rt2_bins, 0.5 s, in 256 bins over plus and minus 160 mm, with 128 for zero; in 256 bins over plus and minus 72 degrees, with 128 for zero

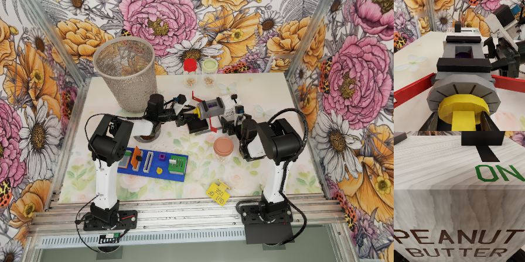R 437 -214 54, 93 23 -29, 24 -97 -2, 95. L 433 -31 111, 25 -95 -21, -97 -26 -1, 45. Camera -155 -19 937, 51 -2 -86, -4 -100 0

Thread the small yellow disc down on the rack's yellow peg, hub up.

0 131 128 127 128 128 128 0 128 129 128 127 127 129 133
